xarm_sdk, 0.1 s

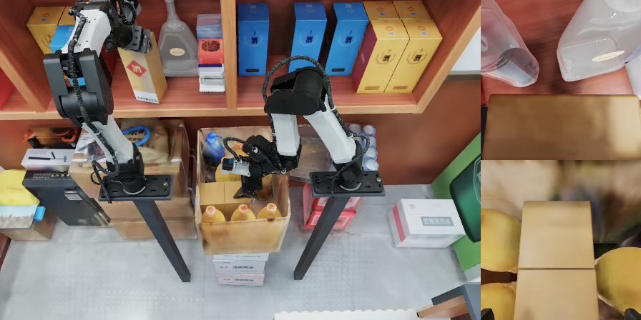R 63 17 -105, -2 66 -75, 100 3 0, 93. L 381 310 206, 59 -16 -79, -25 -97 1, 78. Camera -482 6 868, 55 0 -84, -2 -100 -1
right.set_servo_cartesian([63.5, 17.2, -104.9, 179.7, -41.3, 92.1])
right.set_gripper_position(842)
left.set_servo_cartesian([381.0, 310.3, 206.3, 179.2, -37.5, -13.8])
left.set_gripper_position(704)

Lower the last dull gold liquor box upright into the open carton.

right.set_servo_cartesian([59.0, -14.6, -82.0, 181.9, -35.5, 89.9])
right.set_gripper_position(850)
left.set_servo_cartesian([390.5, 309.6, 238.0, 181.3, -43.1, -15.6])
left.set_gripper_position(335)
